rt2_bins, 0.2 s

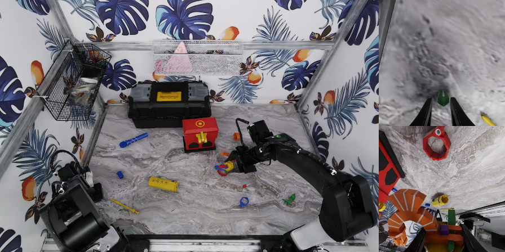R 276 -100 151, 5 62 -78, -93 -26 -26, 41. L 196 455 22, 25 8 -97, 36 -93 1, 25. Camera -122 54 900, 63 1 -78, 1 -100 0

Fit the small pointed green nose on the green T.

0 128 128 128 128 128 128 255 128 128 128 128 128 128 186
